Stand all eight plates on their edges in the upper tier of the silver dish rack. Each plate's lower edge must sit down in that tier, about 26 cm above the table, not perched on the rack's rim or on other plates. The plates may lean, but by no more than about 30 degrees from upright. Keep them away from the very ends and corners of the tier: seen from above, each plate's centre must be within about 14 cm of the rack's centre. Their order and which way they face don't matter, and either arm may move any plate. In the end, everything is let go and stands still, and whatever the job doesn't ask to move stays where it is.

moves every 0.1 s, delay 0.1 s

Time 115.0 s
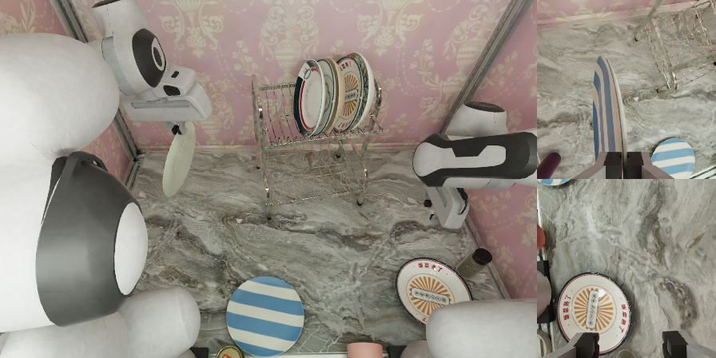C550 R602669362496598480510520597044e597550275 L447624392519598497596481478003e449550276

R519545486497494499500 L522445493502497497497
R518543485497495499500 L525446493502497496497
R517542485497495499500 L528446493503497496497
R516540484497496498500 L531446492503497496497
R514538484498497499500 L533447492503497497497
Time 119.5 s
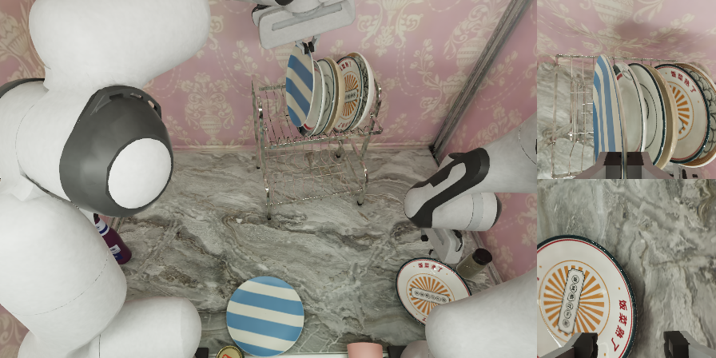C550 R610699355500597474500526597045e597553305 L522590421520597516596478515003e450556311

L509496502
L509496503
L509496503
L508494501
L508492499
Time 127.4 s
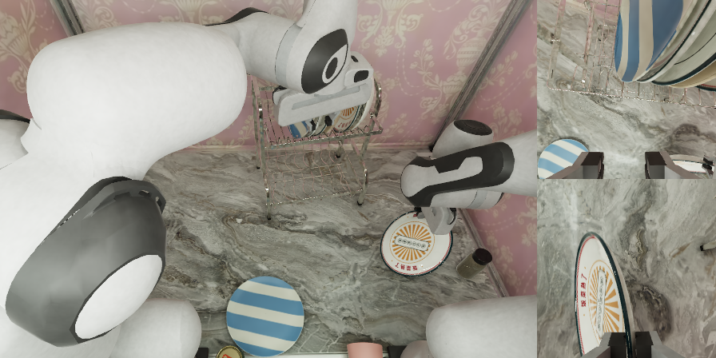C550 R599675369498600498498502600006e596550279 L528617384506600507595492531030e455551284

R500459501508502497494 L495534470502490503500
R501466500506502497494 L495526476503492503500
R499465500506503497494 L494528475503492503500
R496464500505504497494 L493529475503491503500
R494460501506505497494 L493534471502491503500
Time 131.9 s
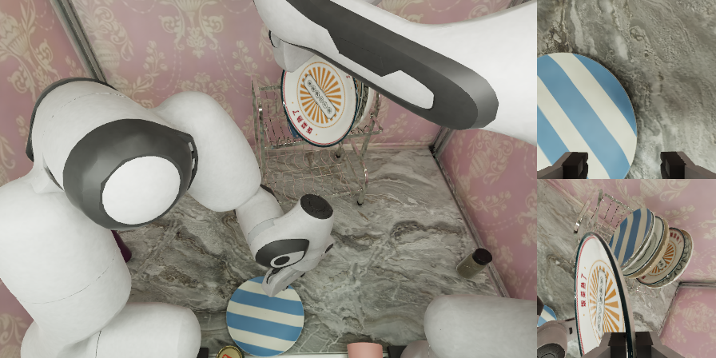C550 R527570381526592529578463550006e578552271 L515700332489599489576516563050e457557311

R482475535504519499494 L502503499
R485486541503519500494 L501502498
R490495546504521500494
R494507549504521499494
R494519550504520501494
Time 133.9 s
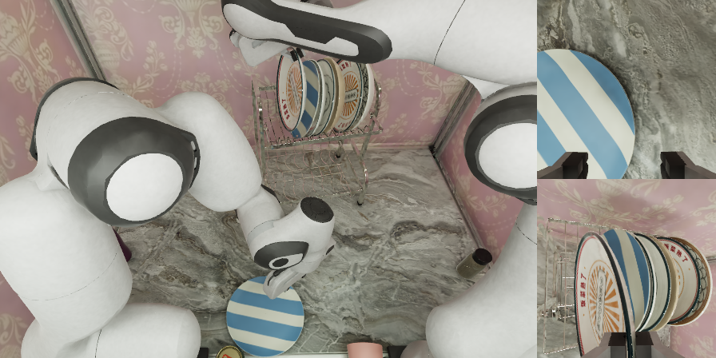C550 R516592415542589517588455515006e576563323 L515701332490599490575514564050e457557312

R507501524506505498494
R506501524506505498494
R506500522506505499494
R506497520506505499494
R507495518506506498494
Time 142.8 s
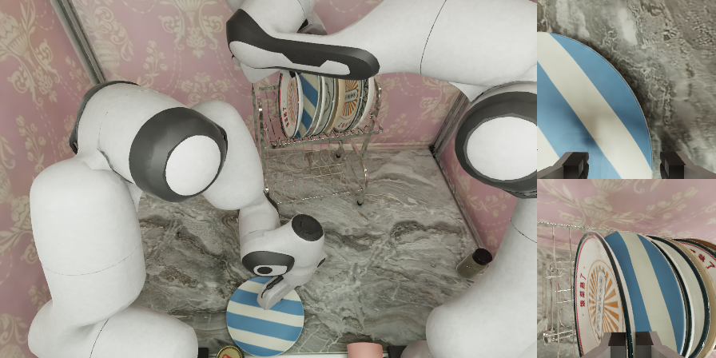C550 R516605421545587520588453508006e576565326 L512714330490599491575513564050e462565322

L509511503
L509513503
L508513502
L508513502
L507513501
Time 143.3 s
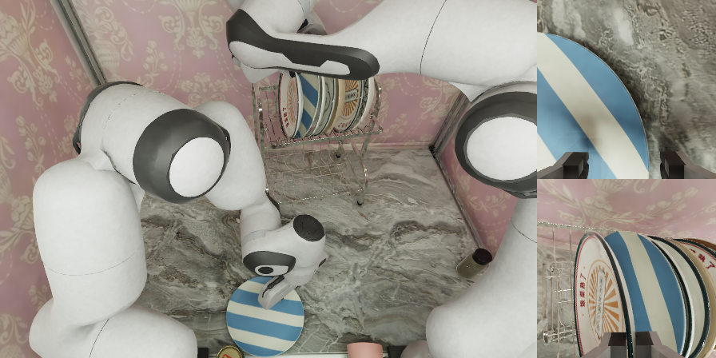C550 R516605421545587520588453508006e576565326 L512714330489599492576513564050e463565322

L507512501
L507511501
L508510502
L508510502
L507509501
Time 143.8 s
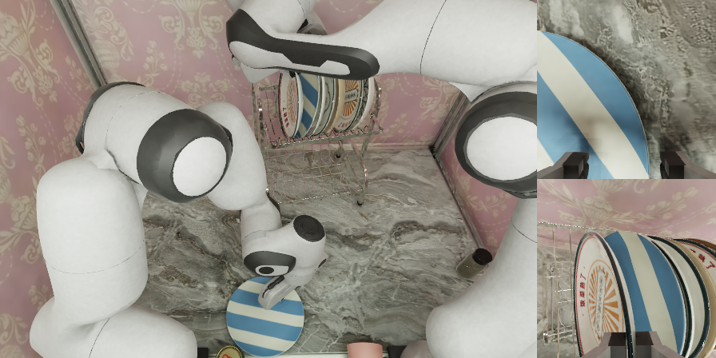C550 R516605421545587520588453508006e576565326 L512715330489599491576514564050e464566323

L506508500
L503505499
L502503499
L502503499
L500500500500500500500
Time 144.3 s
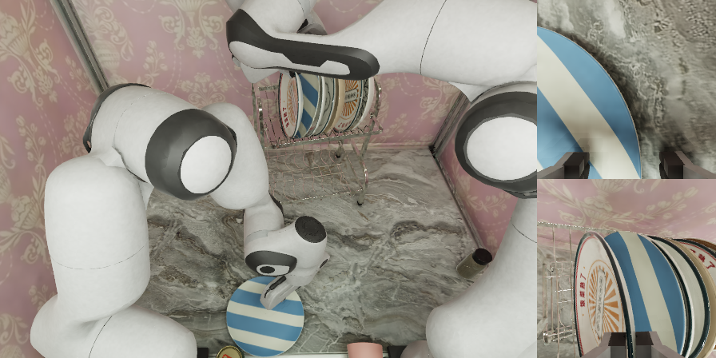C550 R516605421545587520588453508006e576565326 L513716331490599492576513564049e465567325

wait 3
R500500500500500501514 L500500500500500500461
R500500500500500501514 L500500500500500500461
R500500500500500501514 L500500500500500500476
R500502500 L499499500500500500492
R500504499 L499499500500500500492
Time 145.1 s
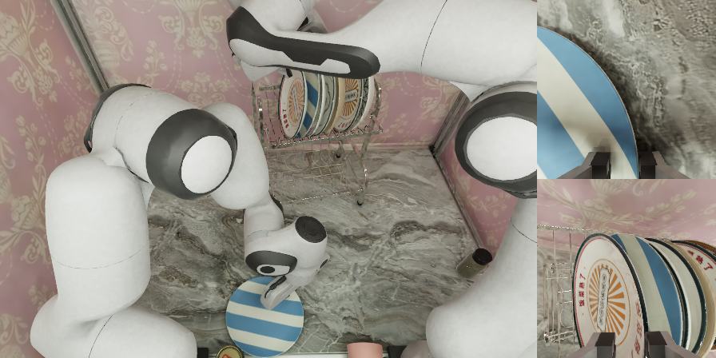C550 R516605421544587521588453508020e576565326 L514717331490599491576513564018e465567325

R500504499 L499499500500500500492
R497498497 L501492501
R494491496 L502486501
R494476490 L504475503500500500489
R495462485 L506464505
R504456479499500502500 L504460507
R512456475499500503500 L500460509502501500491
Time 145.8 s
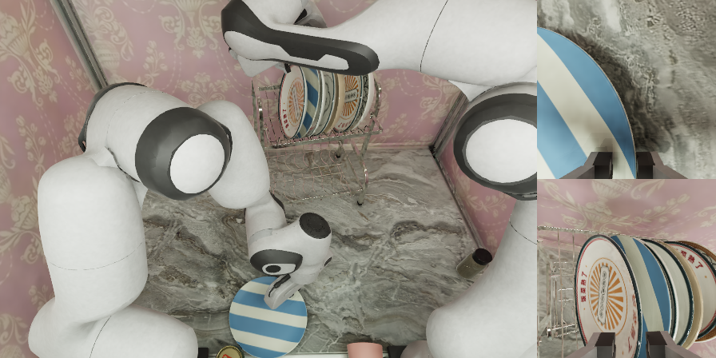C550 R515599419544587520588453509020e576564325 L517713330490599489575514565015e463565323

R518461474499500503500 L495464508503501500492
R527468472499501502508 L492468506503501500488
R534475470499501502508 L489471503503501500489
R537482468499500501506 L488472502502502501490
R541490468500500501505 L487474502503502501490
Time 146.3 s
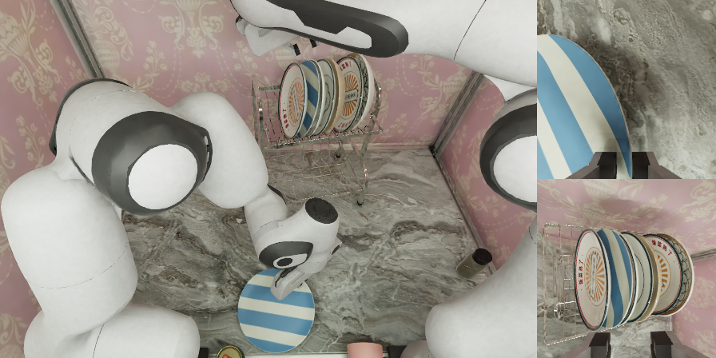C550 R521584410539590518591459510027e578558315 L520703332493599490575512565010e459560315

R543497467500500500505 L486475502503502501491
R543503469501500500500 L486477502504501501491
R545509470501500499506 L485479502504501502492
R547514471502501500506 L484480502504501502492
R547517472501501500500 L484482501504502502492
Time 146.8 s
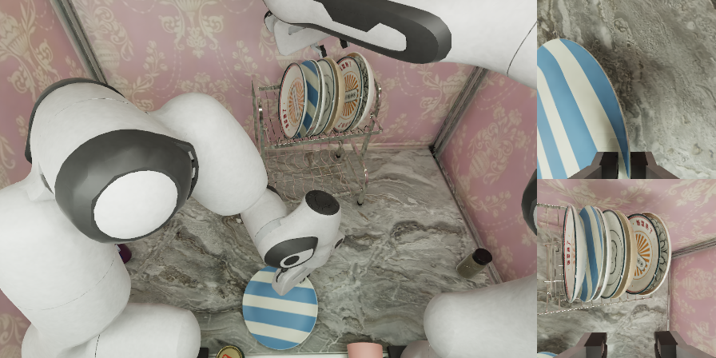C550 R534581400535592516592463512033e581552295 L521696332495599490575510565008e458556306

R548520472501501500506 L484482502504502502493
R548523472501501501506 L484483502504502502493
R546525473 L484483502504501501493
R546527473501501502505 L483482502505501501494
R544528473501500502505 L483482502505501501494
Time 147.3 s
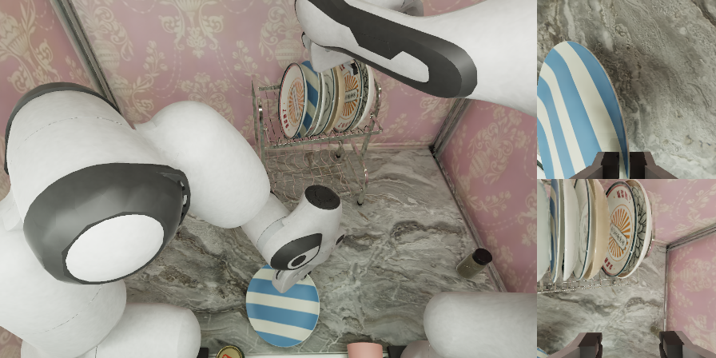C550 R550586392533593514593465513040e580551277 L522691332497600491575508565007e458553297

R543529474 L483482501506502502494
R530522479 L484485500505502502494
R529523479501500502506 L485484499505502501494
R529524478501499503506 L486483498505502501495
R534528477501499503500 L485481498506501500495
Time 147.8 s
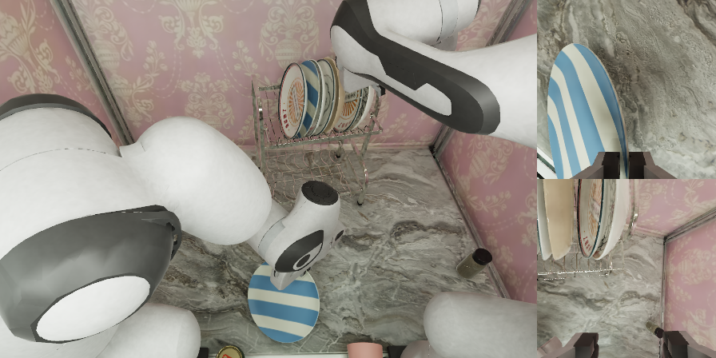C550 R564593386531594513594467513045e580553264 L521687333498600493576506565006e458552287

R527523482 L485484499505501501495
R528524480501500502506 L485483500505501500495
R529525479501499503506 L485483500505501500495
R533527477501499503500 L485481500505501499495
R525522481 L486484499505501500496
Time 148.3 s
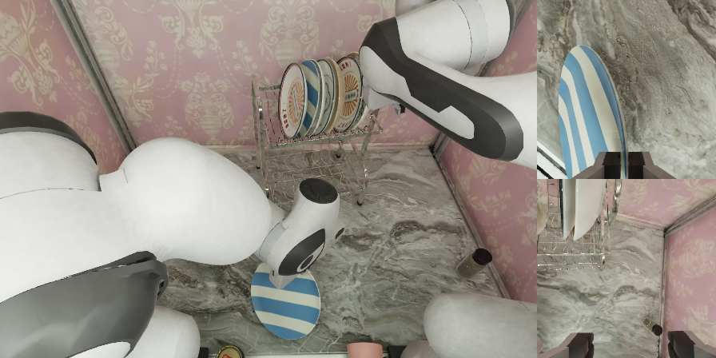C550 R575600381529595512594470513051e581555256 L521682332499600495576503565005e457551279

R526523480501499503505 L485480498505501499496
R527525480501499503505 L485476497505501498496
R531528479501499503500 L485472497506501498496
R534531478501499503505 L485465498507502497496
R535533478501499503505 L484459497508502496497
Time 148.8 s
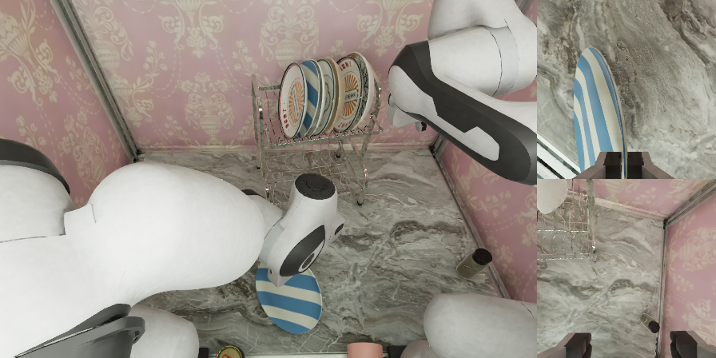C550 R587608375526596510595473514055e582557250 L520676332502600498576500566004e454552269

R528528481 L484463497507502497497
R522523484502499502500 L484458497507502497497
R517518487 L483454498507502496497
R512514490 L485459498505502496497
R508510492 L485455499505503496497
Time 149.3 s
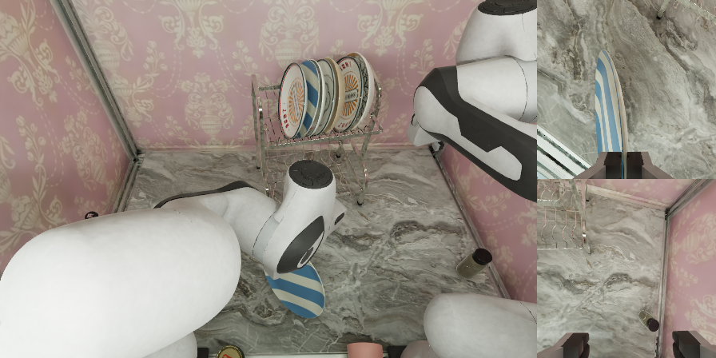C550 R597616371522597510596477514057e583559245 L518664332505600503576495564003e447554255

R504507494 L486452500505504497497e479524447
R503505495 L488455500504505497497e483523453
R502504496 L490451502504506497497
R502504496 L491449503504506497497
R502504496 L491452504504506498497
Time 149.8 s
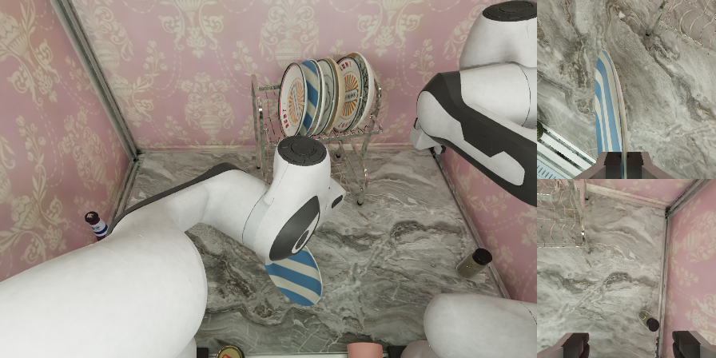C550 R598617370522597510596477514057e583559244 L516649334507600506578491562003e441559243

R502504496 L490450506504506499497
R502502497 L489449508504507499497
R502501498 L489450508504507500497
L490449510504508500497
L491448512504508500497
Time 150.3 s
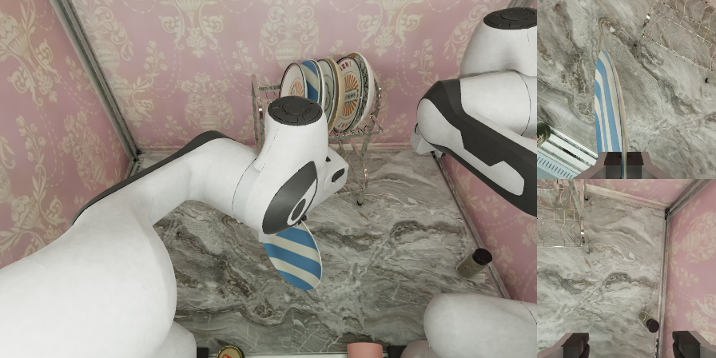C550 R598618369522597512596476515057e583560242 L515633337510599508581487557003e438561239

R501499502 L492449513504508500497
R501500502 L494449515504508500497
R501500502 L496449516504508501497
R501500502 L498450518503508501497
R501500502 L501451520503508501497
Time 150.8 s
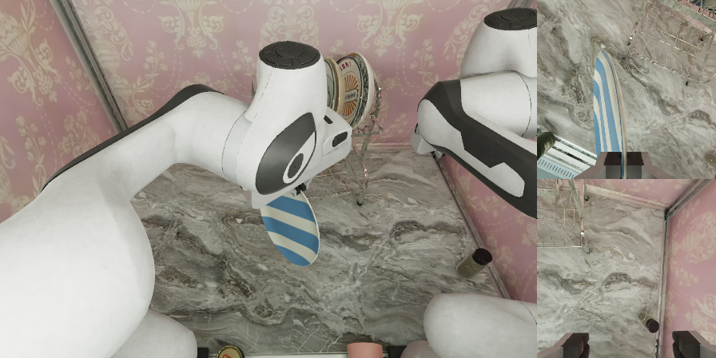C550 R598618368522597512596476515057e582561242 L514616343511599511585484550003e438561240

R501500502 L504453524502509500497
R501500502 L507455527501509500497
R501500502 L506467520500508501497
R501500502 L507468522500508501497
R501500502 L509467523500508501497
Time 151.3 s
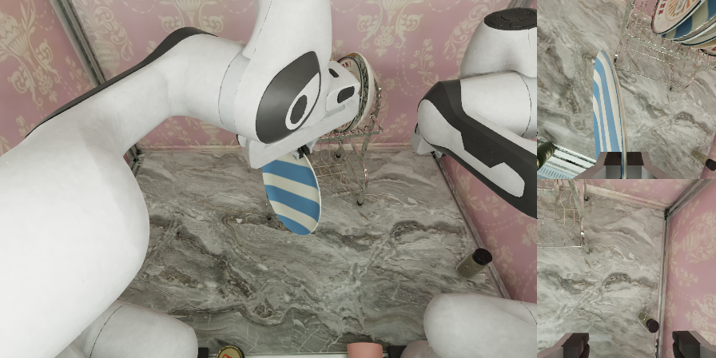C550 R598618368522597512596476514057e582561242 L515601351513598514588482544003e440558245

L510462527501509501497
L508468521501508501497
L508467523501508501497
L509467525501509501497
L510463529501510500497
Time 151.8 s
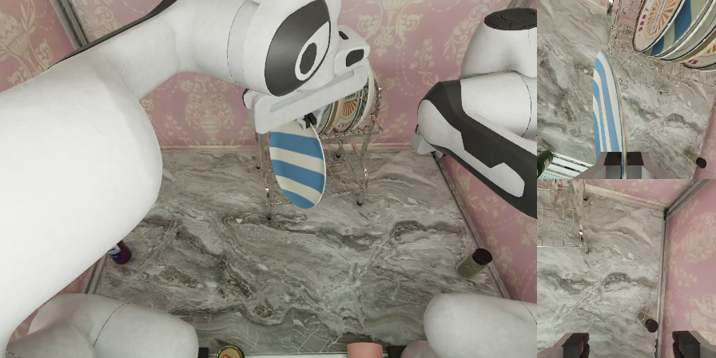C550 R598618368523597512596476514057e582561242 L518591361514598515590482539003e443554255

L508469522501508500497
L507470526501509500497
L505470529501509500497
L505467533502510500497
L504473525501509501497
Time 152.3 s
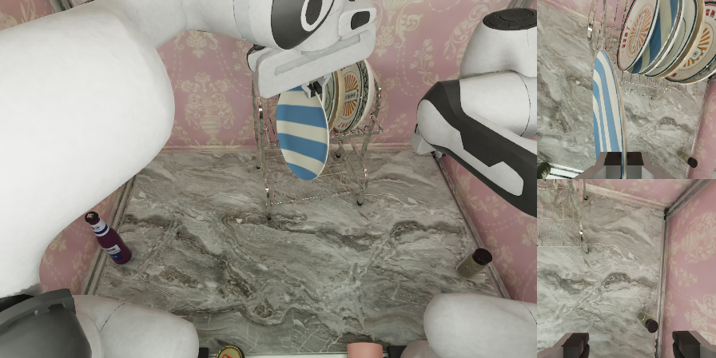C550 R598618369523597512596476515057e582560243 L520582372515598516592480533003e446551265

L501476528501509500497
L499479531501510500497
L496479536502511500497
L492484539502511500497
L489489541502511500497
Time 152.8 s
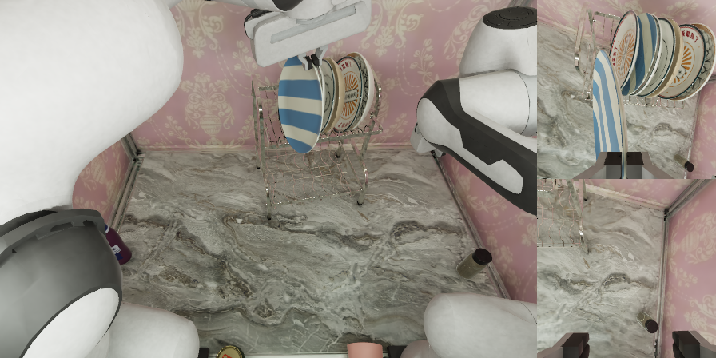C550 R598618369523597512596476515057e582560243 L519578386517597516594479527003e448550277

L488493537502510500497
L488497537502510499497
L490499537503510499497
L492499533504509499497
L496503533504508499497
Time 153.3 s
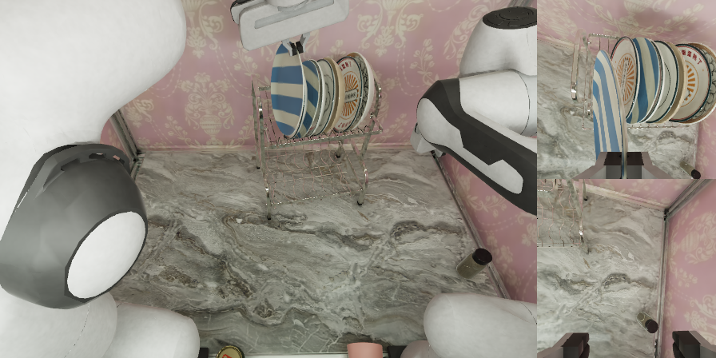C550 R598618369523597512596476515057e582560243 L513581402518597515596479520003e449551289

L499505532503507499497
L502503526503506499497
L504502522503506499497
L505500518503505499497
L505498514503505499497
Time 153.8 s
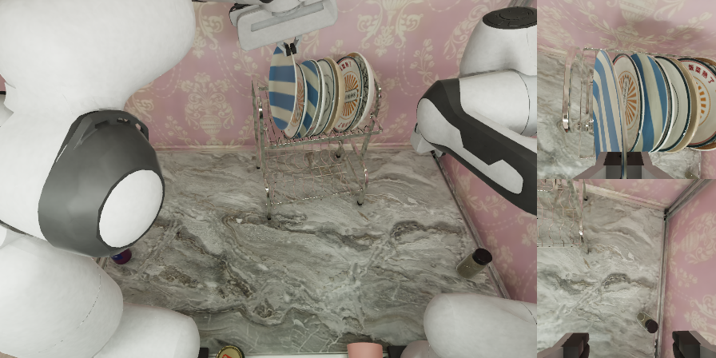C550 R598618369523597512596476515057e582560243 L512588414519597515596479517003e450552298

L505496511503505499497
L505493508503505499497
L504492506503505499497
L504491505503505499497
L504490504503505499497
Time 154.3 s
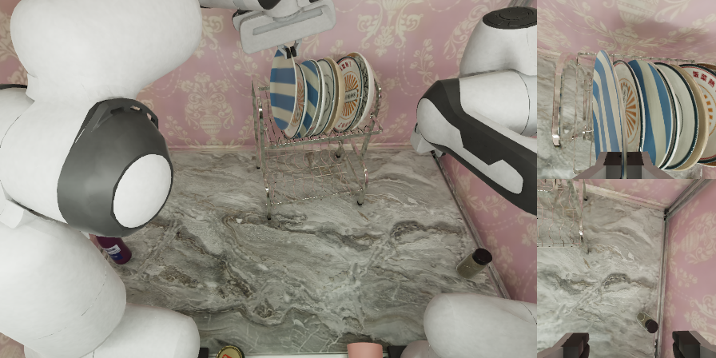C550 R598618369523597512596476515057e582560243 L512592419519597515596479517003e450553303

L505491504504505499497
L505491504504505499497
L504489502503505499497
L504487500503504499497
L504485499503504499497
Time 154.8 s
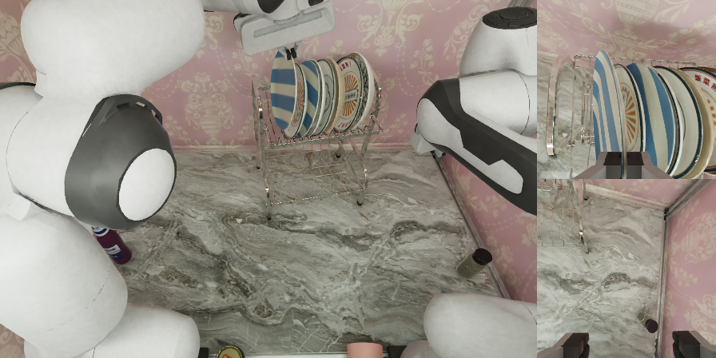C550 R598618369523597512596476515057e582560243 L513594421519597515596478517003e451554305

L504485498503504499497
L504484497503504499497
L504485497503504499497
L503487496503504500497
L501491496502503500497
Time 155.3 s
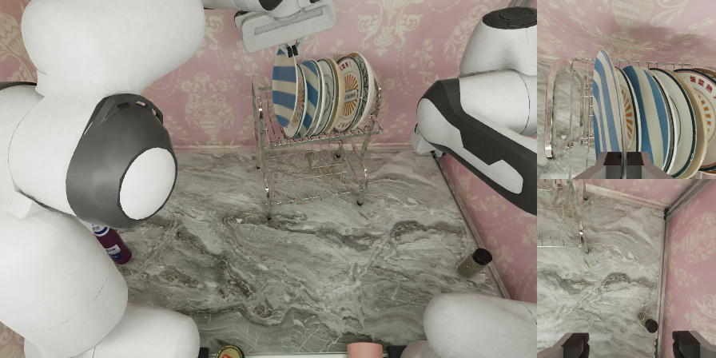C550 R598618369523597512596476515057e582560243 L514592421520597516596477515003e451554306

L499495496
L497498496
L496499496
L497500496
L498501496
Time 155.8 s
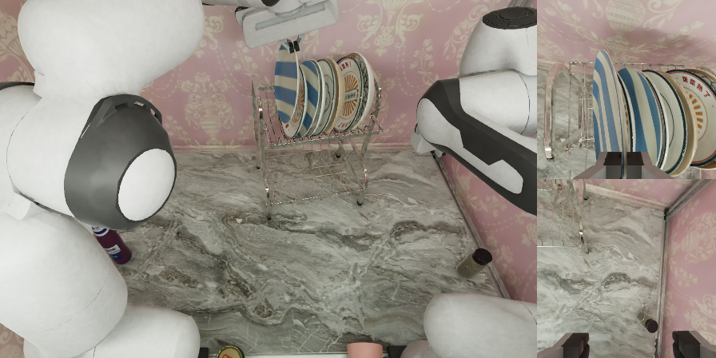C550 R598618369523597512596476515057e582560243 L514590421521596517597477512003e451554305

L499502496
L499503496
L499503497
L499502498
hold
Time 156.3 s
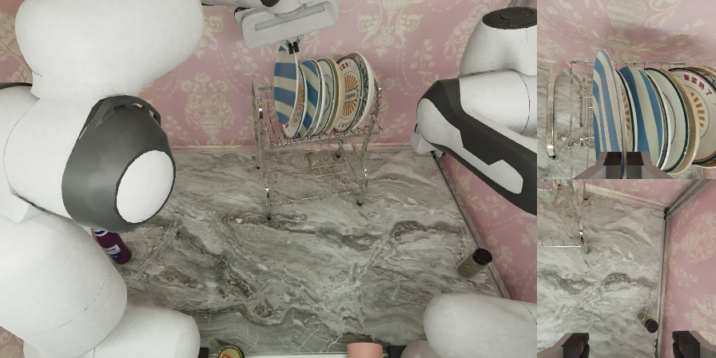C550 R598618369523597512596476515057e582560243 L514590421520596517597478512003e451554304

hold
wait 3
L501504501
L501508501
L501514501500501499497
L502518501
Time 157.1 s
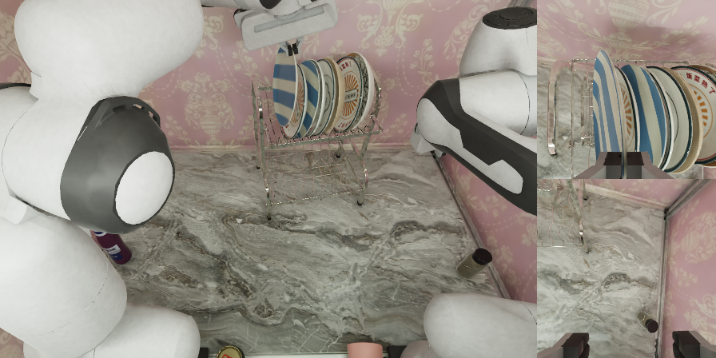C550 R598618369523597512596476515057e582560243 L513592420520597516597478512003e451554304

L502520502
L502520501
L502514501
L501512500
L500509500
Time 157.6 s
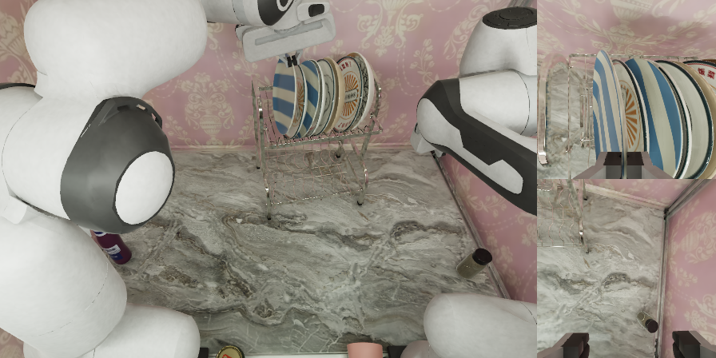C550 R598618369523597512596476515057e582560243 L514599420519597516597479512003e450554304

L499509500
L500506500
L499505500
L499505500
L499505500
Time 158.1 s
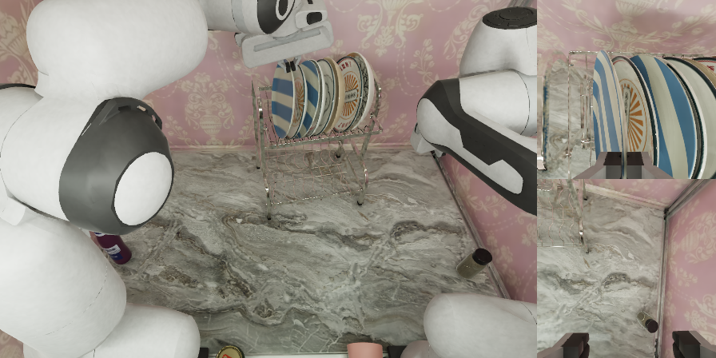C550 R598618369523597512596476515057e582560243 L513602420519597516597479512003e450554304

L499505499
L499504499
L500502499
hold
hold
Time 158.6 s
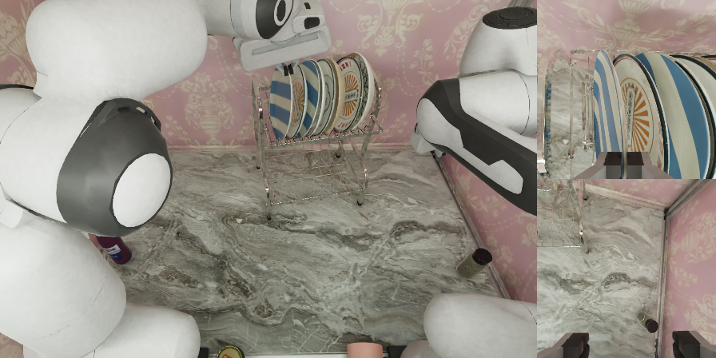C550 R598618369523597512596476514057e582560243 L512604420518597516597480512003e450553303

hold
hold
hold
hold
hold
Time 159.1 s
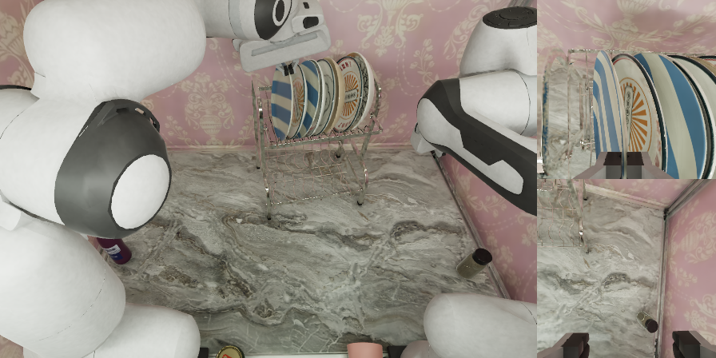C550 R598618369523597512596476514057e582560243 L512604420521596517597477511003e450553302

hold
hold
L501500500500501500517
L501500501500501500517
L500494500500501500515
L499490499
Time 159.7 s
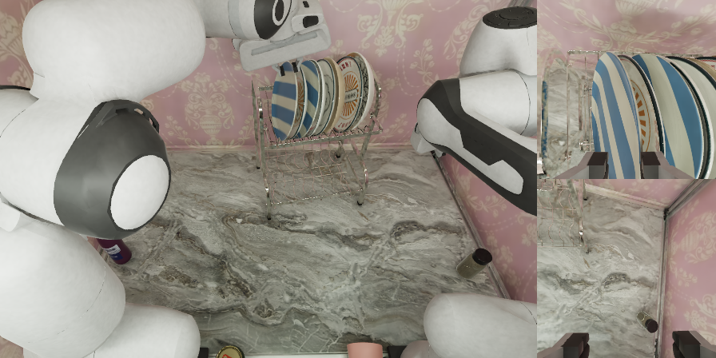C550 R598618369523597512596476514057e582560243 L512603420521596517597477511021e450553302

L496479496
L495468493
L493458482497500500520
L492453473497500500520
L492457467498500501524
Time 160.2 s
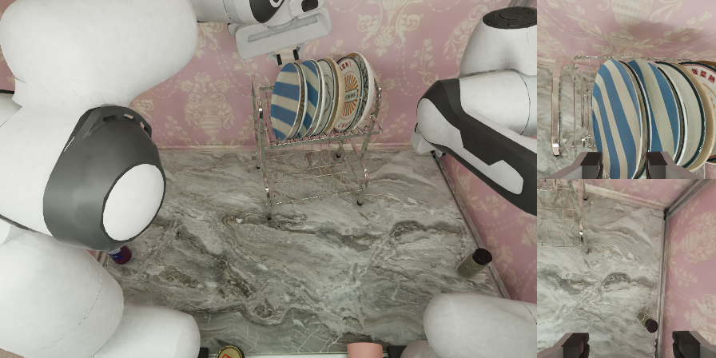C550 R598618369523597512596476514057e582560243 L511592417522596519596476510035e449552298

L493463464498500501514
L494475470497500501515
L495485477497500501505
L495497488497500501500
L496505495497499501500
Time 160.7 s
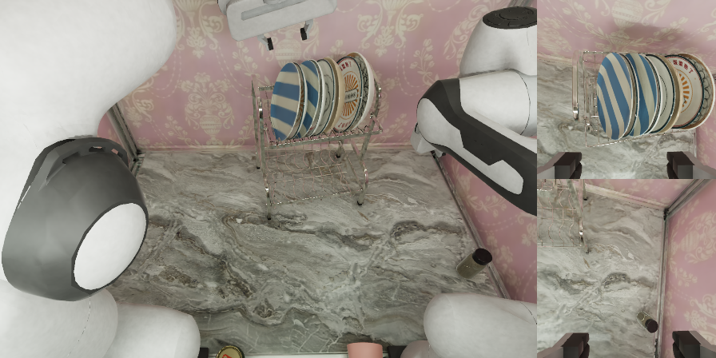C550 R598618369523597512596476514057e582560243 L509577405523595519596475509059e448550288

L497509499496499501500
L497509500496499501500
L497508500497499501500
L498507500497500501500
L498506500
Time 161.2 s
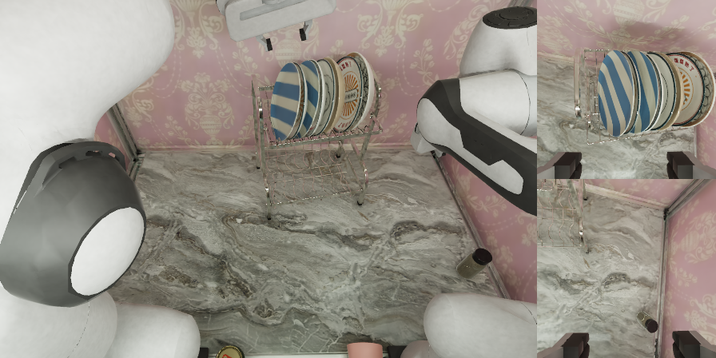C550 R598618369523597512596476514057e582560243 L509578404522596518596476510059e448550287

L499504501
L500502502
L501501502
L502501502
L502500502
L502500502
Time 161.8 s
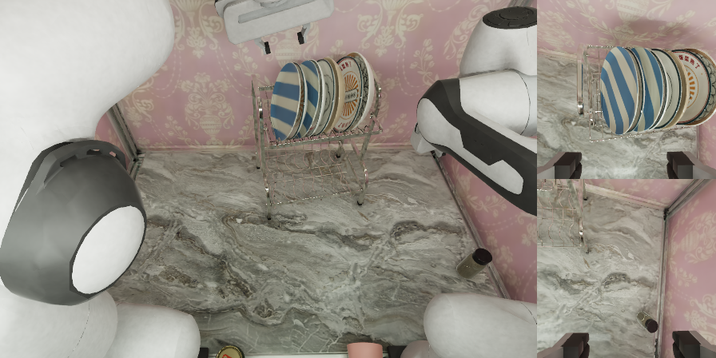C550 R598618369523597512596476514057e582560243 L508579404522596517597476511059e448550288

L502499502
L502498502
L502498501
L502498501
L501498501
L501499502
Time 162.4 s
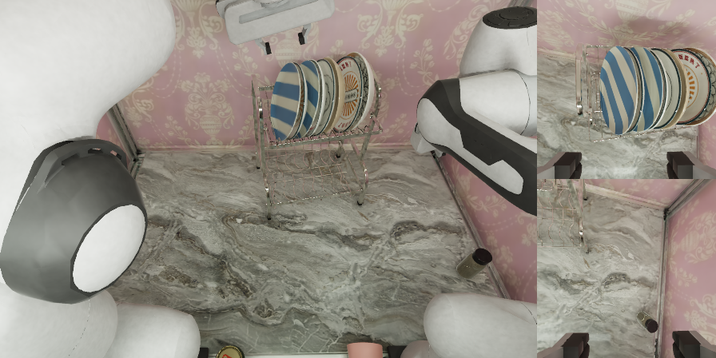C550 R598618369523597512596476514057e582560243 L508579404522596516597476510059e448550288

L500499502
hold
hold
hold
hold
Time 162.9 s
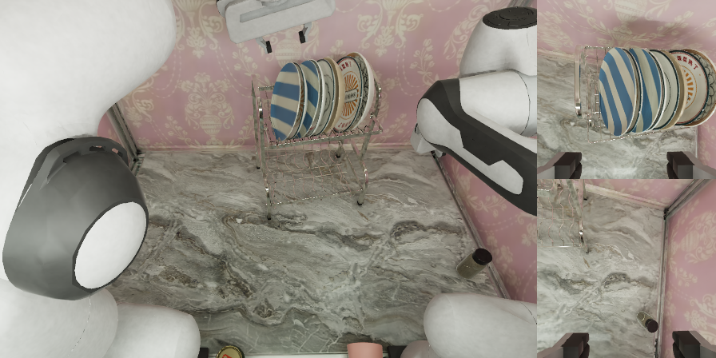C550 R598618369523597512596476514057e582560243 L509579405522596516597476510059e448550289

hold
hold
hold
hold
hold
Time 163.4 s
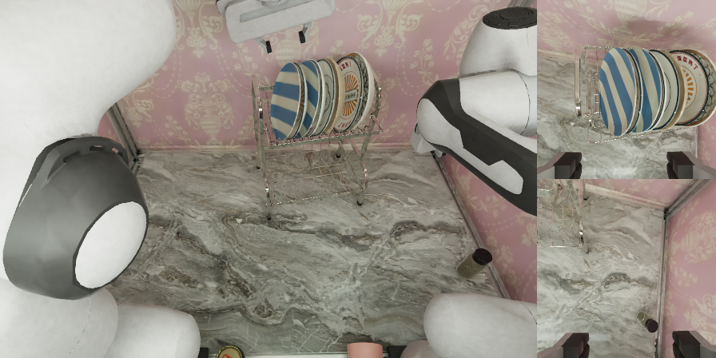C550 R598618369523597512596476514057e582560243 L509579405522596516597476510059e448550289

hold
hold
hold
hold
hold
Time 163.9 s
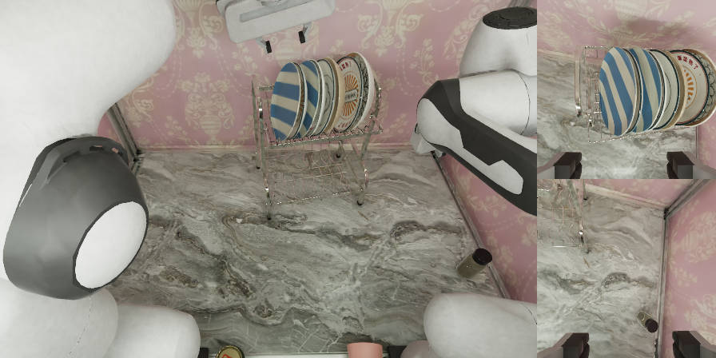C550 R598618369523597512596476514057e582560243 L508579405522596516597476510059e448550289

done
